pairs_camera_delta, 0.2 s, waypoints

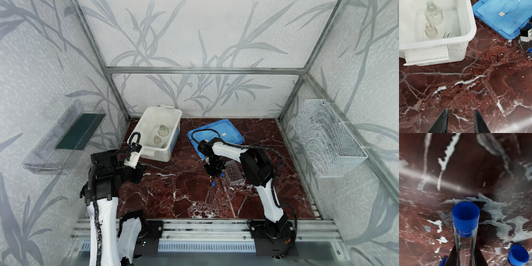R 88 248 927, 8 79 60, 93 -27 23, 14. L -250 145 703, 24 -6 97, 94 27 -21, 26. Camera 884, 0 -64 -77

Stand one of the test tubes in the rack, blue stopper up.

R: position x=-3 y=-24 z=-18 rotation rx=+0.8 ry=-0.7 rz=+0.2 grip=-3 | L: position x=+1 y=+0 z=+0 rotation rx=-0.6 ry=+0.2 rz=-0.4 grip=+1
